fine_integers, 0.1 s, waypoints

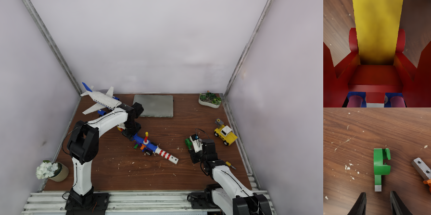R 251 -244 43, 64 26 -72, 37 -93 -1, 37. L 335 111 62, 0 0 -100, 85 -53 0, 52. Camera -120 -53 896, 63 -1 -78, -1 -100 1
25068,-24437,4281,-27388,-5240,-10927,3653,33456,11055,6174,-27482,-15153,-36,5184

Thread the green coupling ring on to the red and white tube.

25228,-24530,4468,-27438,-5168,-11102,3597,33439,11064,6155,-27471,-15052,-139,3777
